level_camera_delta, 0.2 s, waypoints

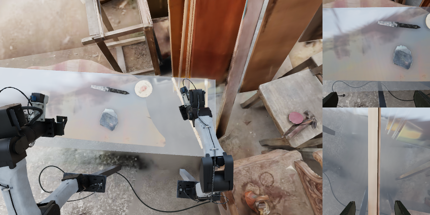R 131 1017 199, -12 95 29, 92 -1 38, 49. L -402 750 108, 4 88 47, 100 -1 -7, 92. Camera 1048, 0 98 20, 100 0 0

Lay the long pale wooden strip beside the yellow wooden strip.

R501517493494502499499
